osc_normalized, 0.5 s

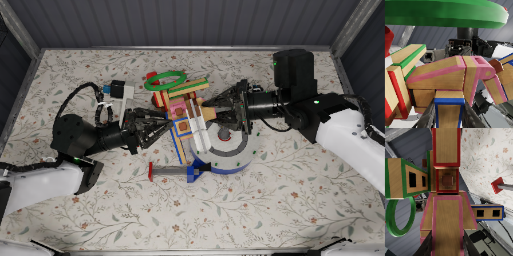R 305 -43 247, 10 94 -32, -51 -22 -83, 31. L 287 46 236, 22 -97 13, -84 -12 53, 31. Camera 3 4 709, 49 -2 -87, -1 -100 2

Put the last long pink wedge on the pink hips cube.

[-0.009, 0.040, -0.008, 0.000, 0.000, 0.000, 1.00, 0.000, 0.000, 0.000, 0.000, 0.000, 0.000, 1.00]
